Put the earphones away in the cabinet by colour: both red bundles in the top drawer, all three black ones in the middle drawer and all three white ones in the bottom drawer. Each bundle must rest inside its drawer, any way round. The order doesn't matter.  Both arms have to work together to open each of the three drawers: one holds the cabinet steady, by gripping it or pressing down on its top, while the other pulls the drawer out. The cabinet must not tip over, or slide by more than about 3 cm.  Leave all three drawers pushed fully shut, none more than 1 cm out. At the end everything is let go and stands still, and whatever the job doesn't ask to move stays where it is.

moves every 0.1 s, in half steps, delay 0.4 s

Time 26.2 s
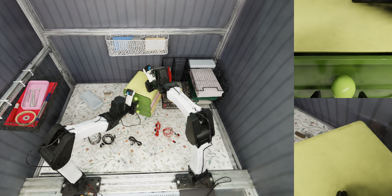C551 R498661412451555568581499559000 L479676388544537582588501452038

R504522495493502496500 L505482504504502498494
R504522495493502496500 L504490501501502498494
R504522495493502496500 L503496500
R504522495493502496500
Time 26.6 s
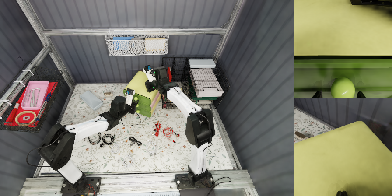C551 R498661412451555568581499559000 L480675388544536582588500452036

R504522495493502496500
R504522495493502496500
R504522495493502496500 L500498500500500500470
R504522495493502496500 L499498502500500500470
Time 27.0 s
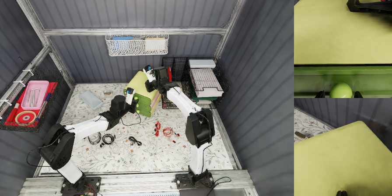C551 R498661412451555568581499559000 L481673388545535582588500452031

R504522495493502496500 L497498500500498500478
R504522495493502496500 L496498499502498501478
R504522495493502496500 L489498485502498501478
R504522495493502496500 L484498473
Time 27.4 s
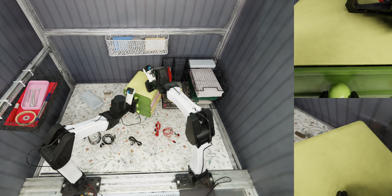C551 R498661412451555568581499559000 L481673388546535582587500451023

R504522495493502496500 L471500444
R504522495493502496500 L460500421
R504522495493502496500 L456500413
R503522497493502496500 L455500414
R503522497493502496500 L455500414
R504522498493502496500 L459498425
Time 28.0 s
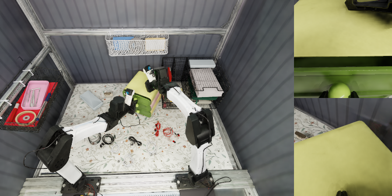C551 R498661411451555568580499559000 L479673385546535582587500451023

R504522498493502496500 L457498424
R504522498493502496500 L457498421
R504522498495502496500 L460498427
R504522498495502496500 L467498440
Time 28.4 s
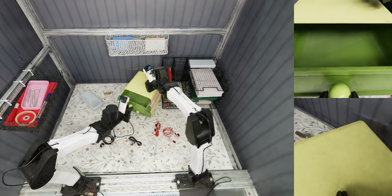C551 R498661411451555567580499559000 L473673372547535581587500450023

R504522498495502496500 L475498455
R504522498494502498500 L481498470
R504522498494502498500 L486498480
R503492500494502498500 L490496487503496500532
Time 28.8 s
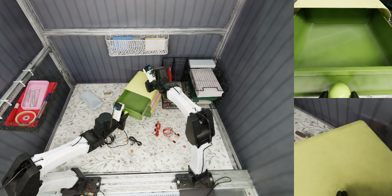C551 R498661411451555567580499560000 L467673361547535581587500450023

R500462500494502498500 L491496489503496500532
R500454503 L491496489503496500526
R510444488496508499514 L495504490
R522434468494514500509 L498514493
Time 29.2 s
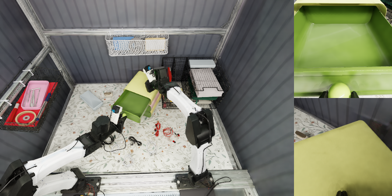C551 R498661411451556567580499560000 L465673357546535581587500450026

R525426464496518502506 L500516494
R536428449500520503510 L500508497
R541428443506520505512
R545428438509520508507
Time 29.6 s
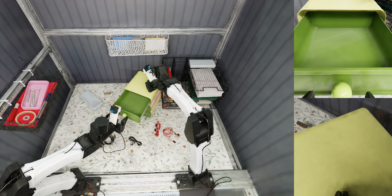C551 R500661407454565560581503559007 L464671357545533583588501452054

R530428471516516509500
R530434481521516510513
R529428488528516513513
R534418479534518516507
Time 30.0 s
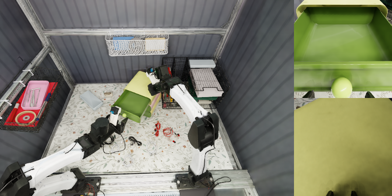C551 R506662395460575553584508553020 L464672356545534583588501452054

R517396504543514518500
R515400516544514519513
R517418517544516519513
R526442506541520517507
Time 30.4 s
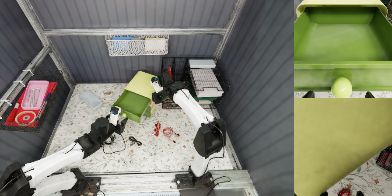C551 R513669381467584542587510547032 L464672356545534583588501452054

R521450513542522515514
R512452529545522515513
R503460539547524516507
R493470549546524513508
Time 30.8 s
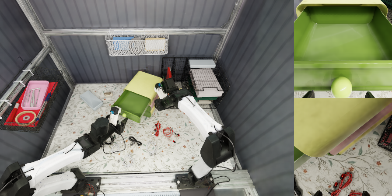C551 R518673371470587539589512543045 L464673356545534583588501452054

R480476557545524512508
R471476565548522512505
R469452576551518514500
R464460580549522513500
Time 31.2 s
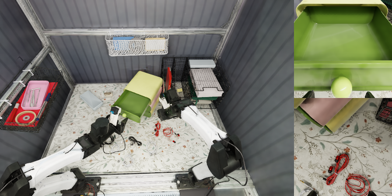C551 R525684361477590536593510535059 L464673356545534583588501452054

R457468584548524512500
R454488579542524509500
R459478578541522511500
R462468578544522514500
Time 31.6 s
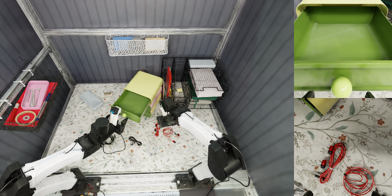C551 R525694357484593534596506528066 L464673356545534583588501452054

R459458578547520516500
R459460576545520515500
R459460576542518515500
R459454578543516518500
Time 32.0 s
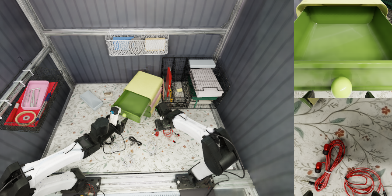C551 R524703355493594533598500522066 L464673356545534583588501452054

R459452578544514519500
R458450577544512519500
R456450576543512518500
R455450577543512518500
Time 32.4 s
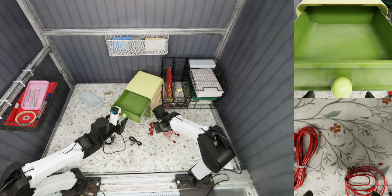C551 R524708353499595532599496516066 L464673356545534583588501452054

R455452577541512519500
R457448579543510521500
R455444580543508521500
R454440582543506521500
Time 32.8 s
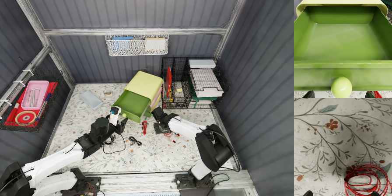C551 R525710352502595532599494513066 L464673356545534583588501452054

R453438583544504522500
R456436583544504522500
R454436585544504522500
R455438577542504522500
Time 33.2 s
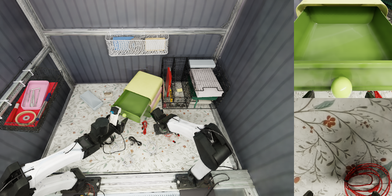C551 R525712352504595531599493511066 L464673356545534583588501452054

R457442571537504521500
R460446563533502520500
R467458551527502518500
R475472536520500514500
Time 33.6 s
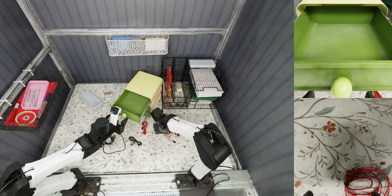C551 R524711354504594535599492510066 L464673356545534583588501452054

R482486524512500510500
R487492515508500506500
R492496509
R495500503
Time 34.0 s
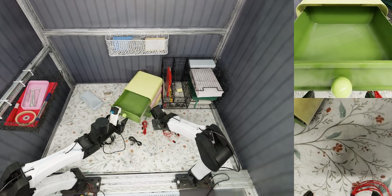C551 R521706360499589545600497508066 L464673356545534583588501452054

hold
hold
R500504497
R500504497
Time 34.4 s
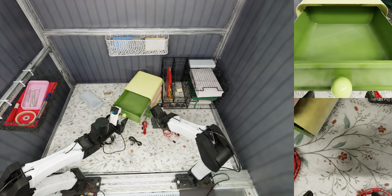C551 R519704362496587549600500508066 L464673356545534583588501452054

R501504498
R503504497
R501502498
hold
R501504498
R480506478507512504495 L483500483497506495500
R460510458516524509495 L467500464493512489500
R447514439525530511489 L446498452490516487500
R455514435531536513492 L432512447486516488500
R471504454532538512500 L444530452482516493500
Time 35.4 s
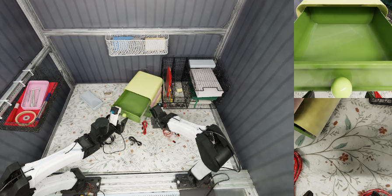C551 R519704362496587550600501507065 L464672356545534582588501452054

R471492473534542513494 L473546461480516499500
R470488485531544513494 L496552471482514503500
R472494489525540511500 L506550481483512504500
R481494494520536507500 L502544488488506505500
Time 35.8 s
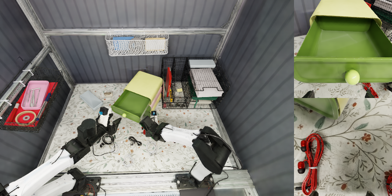C551 R508707351496582557600504501054 L455665351551528582586493449054

R492488503516532506500 L498536493490504505500
R498488509512528505500 L497534495492502503500
R501492511509524502500 L495530496495502503500
R501494508506522500500 L497520497
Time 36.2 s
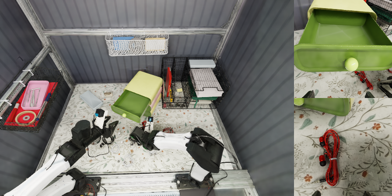C551 R499706346500575566598512487048 L454667348555531577583490445054

R502498504504518498500 L497506500
R503500503504516498500
R506500502504516498500
R507502504504514495500
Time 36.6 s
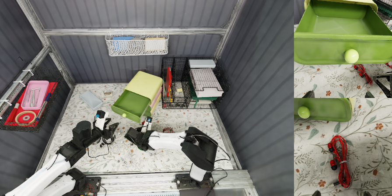C551 R496704348503571570595519476048 L453671347556534575582488444054

R509502502502510494500
R513504500502506491500
R516506500502504491500
R516506500503502490500
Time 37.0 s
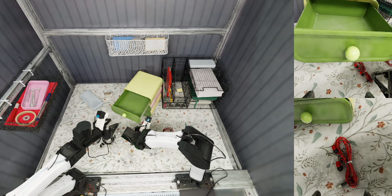C551 R493702348505571570593523470048 L453672347556535575582489444054

R514506502503502490500
R514506502503502490500
R513508500501502490500
R508506499501502493500
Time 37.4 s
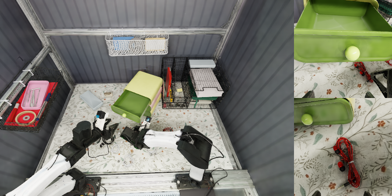C551 R493702348506571570591524468048 L453672347556535575582489444054

R506502500
hold
hold
hold
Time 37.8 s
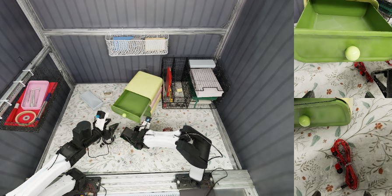C551 R494703349509570571592522467048 L453672347556535575582489444054

hold
R505526510499496502500
R511554518499494502500
R519580521499492502500
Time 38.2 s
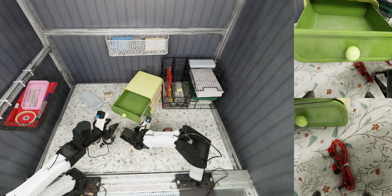C551 R494703349510570571592520467048 L453672347556535575582489444054

R516582524497494500500
R502570525496494505500
R489546522498494509500
R491534516498494509500
R495528509498496506500
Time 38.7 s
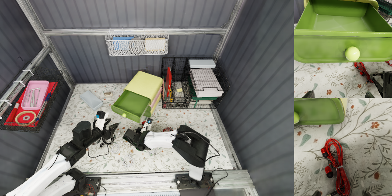C551 R497710350511569572593519468048 L453672347556534575582489444054

R500530506496496505500
R503528503495496503494
R506526500493498502494
R504524498493498502488
